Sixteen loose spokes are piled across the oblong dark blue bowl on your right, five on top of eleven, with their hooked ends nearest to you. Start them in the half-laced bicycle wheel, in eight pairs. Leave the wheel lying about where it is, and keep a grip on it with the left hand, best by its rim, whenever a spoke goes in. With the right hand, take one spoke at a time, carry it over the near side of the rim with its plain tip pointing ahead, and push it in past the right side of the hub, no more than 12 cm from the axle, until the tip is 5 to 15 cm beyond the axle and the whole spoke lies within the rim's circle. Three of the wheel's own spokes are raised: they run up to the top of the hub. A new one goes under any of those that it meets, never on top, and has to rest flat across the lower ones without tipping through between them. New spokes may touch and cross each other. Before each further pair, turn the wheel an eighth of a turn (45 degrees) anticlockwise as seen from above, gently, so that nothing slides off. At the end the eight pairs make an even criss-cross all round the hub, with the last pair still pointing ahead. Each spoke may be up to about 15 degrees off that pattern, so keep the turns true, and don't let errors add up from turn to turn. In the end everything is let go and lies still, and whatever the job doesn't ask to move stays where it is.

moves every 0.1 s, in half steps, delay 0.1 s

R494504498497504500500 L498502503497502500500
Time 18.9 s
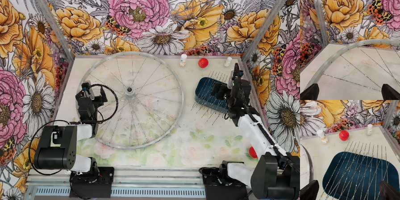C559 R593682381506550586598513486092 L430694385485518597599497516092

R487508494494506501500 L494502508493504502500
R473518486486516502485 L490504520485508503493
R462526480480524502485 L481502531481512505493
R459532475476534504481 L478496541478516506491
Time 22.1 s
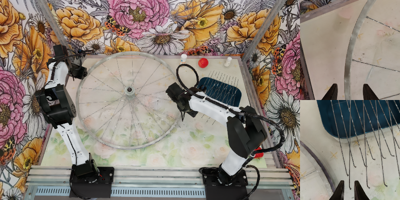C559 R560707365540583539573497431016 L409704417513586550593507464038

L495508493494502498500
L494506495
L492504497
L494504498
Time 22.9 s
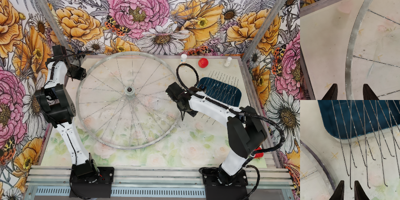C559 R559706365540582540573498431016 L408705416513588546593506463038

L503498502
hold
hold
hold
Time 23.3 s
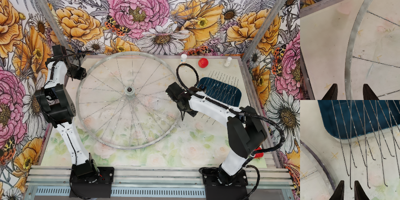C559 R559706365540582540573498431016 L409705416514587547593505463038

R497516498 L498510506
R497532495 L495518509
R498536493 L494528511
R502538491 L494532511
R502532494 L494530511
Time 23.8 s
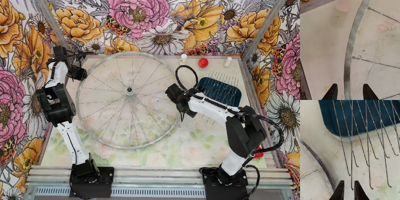C559 R559709365540582540573498432016 L408708417514588546593504462038

R504526495 L494534508
R505526494 L496540502
R505526494 L497544500
R505524494 L497540500499498502495
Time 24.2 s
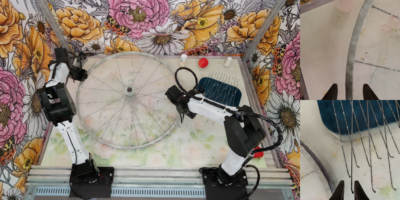C559 R559711365539582541573499432016 L408711418514587547593505462038

R505524494 L496534502499498502495
R505520494 L496528502500498500492
R505518494 L497524500499498502492
R505516494 L497520498499498502492
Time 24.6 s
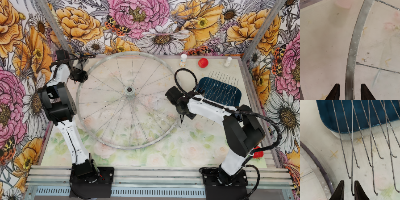C559 R559713365539582541573499432016 L408715419514587547593505462030

R506514492 L498518496499498502492
R507514491 L499516494499498502492
R507514491 L498516493497498500492
R506512492 L498514493499498502495
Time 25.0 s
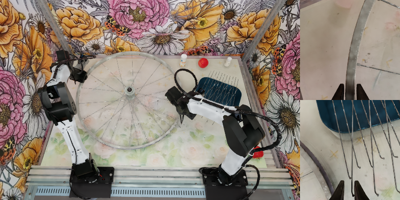C559 R559713365539582541573499432016 L408716419514587547593505462018

R502506497 L498510496
L498506496
hold
L498496499
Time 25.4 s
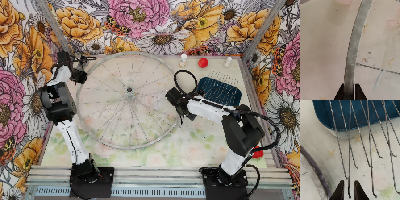C559 R559714364540582540573498431016 L408718418514587547593505463015

R500500500499500502495 L498496499500500500495
R500500500499500502495 L498496499500500500495
R500500500499500502494 L500496497500500500495
R498500499499498502495 L500496497498500499495
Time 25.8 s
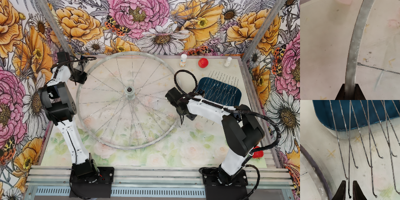C559 R559714364540582540573498431011 L408718419513587547593506463013

R498500499499498502495 L501496498498500499495
R498500499499498502495 L501496498498500499506
L501496498
L501496498
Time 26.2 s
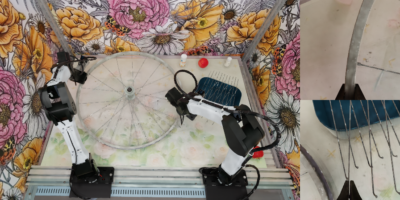C559 R559715364540582540573498431003 L408718419513587547593506463013

L501496498
R498500499499498502506
R498488499
R498476499
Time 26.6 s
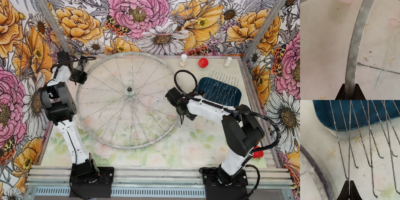C559 R559715364540582540573498432003 L407718418513588546593506463013

R487458487
R479444478
R478440480
R478442480
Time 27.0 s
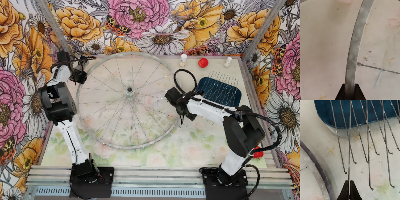C559 R558712362539583539574496433003 L407717418513588546593505463013

R484450482504506501500
R488456483504506501500
R488458486504506501500
R490460490506506499500
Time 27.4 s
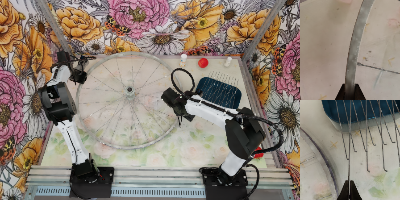C559 R555708359539584538575496433003 L407717418513588546593505463013

R490460490507506501500
R491460493507504501500
R491462493507504501500
R494462495507504501500
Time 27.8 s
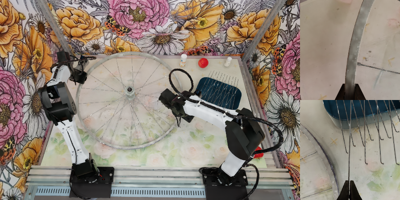C559 R553706357539584537574495433003 L407717418513588546593505463013

R496466499509504502500
R499470502509504502500
R502470504509504502500
R501472506509504502500
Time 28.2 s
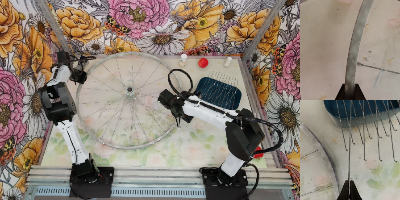C559 R552705356540584537574495433003 L407717418513588546593505463013

R499472504509504502500
R499474504507504501500
R501482506506502499500
R503490505
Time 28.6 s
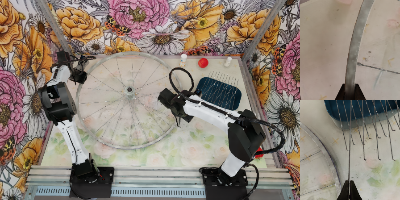C559 R552703356539584538573498432003 L408717418513588546593505463013

R506496502
R503498502
hold
hold
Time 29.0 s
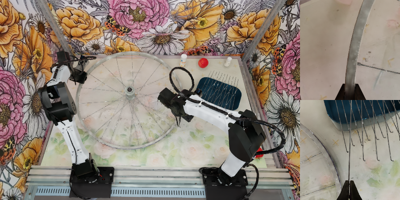C559 R552702356540583539573497432003 L408717418513588546593505463013

hold
hold
hold
R488504486502492501500
R479508471503484500500
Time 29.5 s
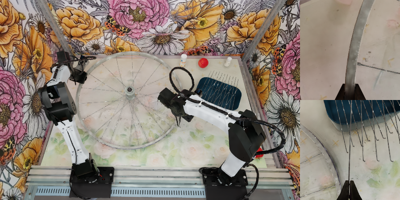C559 R552702357540583539573497432003 L408717418513588546593505463013

R465516447504472501500
R461522433506464499500
R465522444503468500500
R461522446506466499500
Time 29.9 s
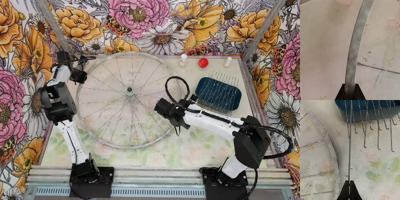C559 R546702348533582546582499443003 L408717418513588546593505463013

R456524445506466499500
R464524446504468498500
R458524444506464499500
R458524444506464499500
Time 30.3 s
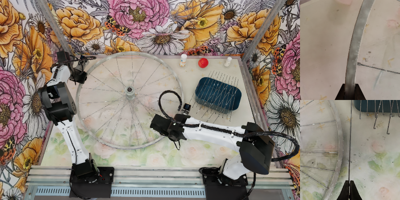C559 R539705338524581554591500458003 L408717418513588546593505463013

R464522449506468499500
R456524445506466499500
R455524444506466499500
R458524447507466498500
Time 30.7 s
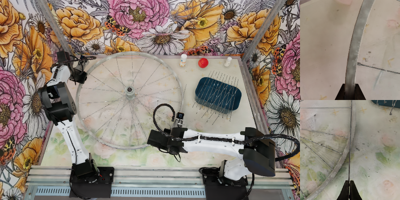C559 R532707329514579559597502476003 L408717418513588546593505463013

R456524445506468499500
R455526444507472498500
R451530439505472497500
R468530457504480495500
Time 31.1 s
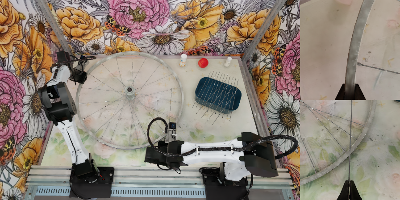C559 R524708319501577563600503494003 L408717418513588546593505463013

R465530460502492497500
R459528455
R446530442
R465524454
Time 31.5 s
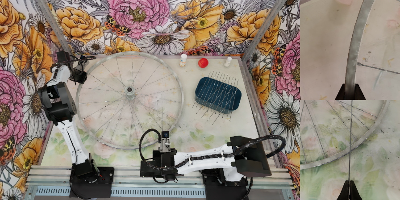C559 R517711311497577564600502502003 L408717418514588546593505463013

R471524457
R473524456501506496500
R458530444501504493500
R473528456501502493500
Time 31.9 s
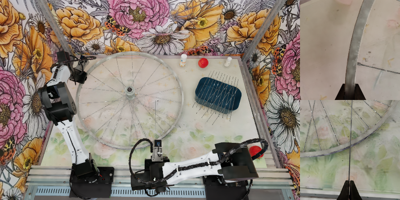C559 R508713302495577564600505502003 L408717418514588546593505463013

R478530463499504492500
R480532467497506490500
R469538468493504489500
R469544471489502491500
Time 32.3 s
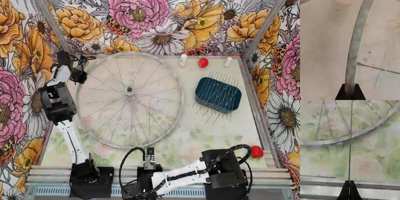C559 R501714296495576564600506502003 L408717418514588546593505463013

R485542490486502489500
R493540509486502489500
R500536533489502489500
R504532554491500488500
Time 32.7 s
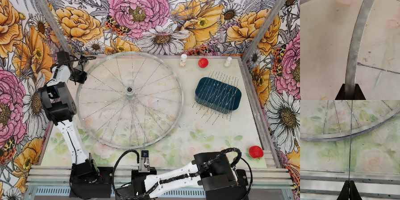C559 R496716294495578562600506501003 L408717418514588546593505463013

R504530572493498489500
R507528579493496489500
R509526583492494491500
R506518583492494494500
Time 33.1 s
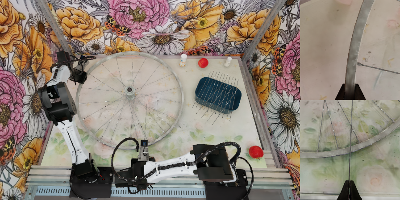C559 R496718307499579562600503498003 L408717418514588546593505463013

R501512582494492498500
R497508582494492498500
R497510559494490498500
R496512560496490499500
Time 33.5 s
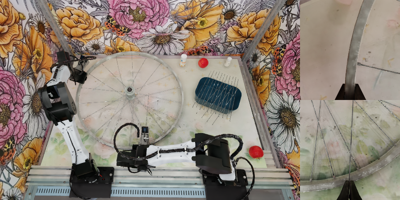C559 R497718321501579562600501497003 L408717418514588546593505463013

R495516565496490499500
R497518579497492500500
R498518564497494500500
R496522563498492499500
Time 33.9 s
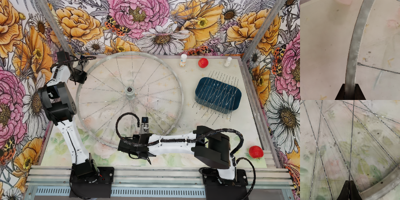C559 R497718333500578563600502497003 L408717418514588546593505463013

R494526559498490499500
R493528561497492498500
R496532560497494498500
R493534548497494498500
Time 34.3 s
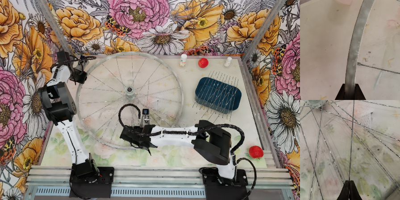C559 R498717343500576565600502498003 L408717418514588546593505463013

R486536534496492499500
R483536528496492499500
R483538525494492501500
R487540523494494501500
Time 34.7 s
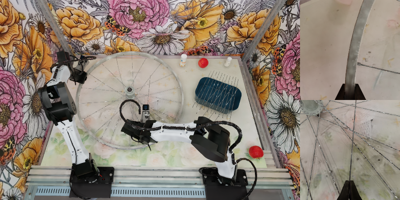C559 R498718348501575566600501498003 L408717418514588546593505463013

R488542521494494501500
R490542520493494499500
R490542515493494499500
R490542513493494499500
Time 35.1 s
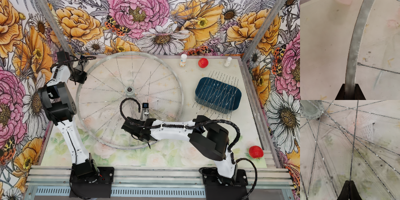C559 R497719351500575566600501499002 L408717418514588546593505463013

R491542511493496499500
R492542507493496499500
R492540507491496498500
R493540505491496498500
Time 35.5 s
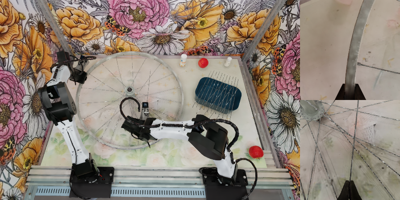C559 R497719352500574567600501499002 L408717418514588546593505463013

R495540503491496498500
R496540502491496498500
R496540502491496498500
R497536500491496498500
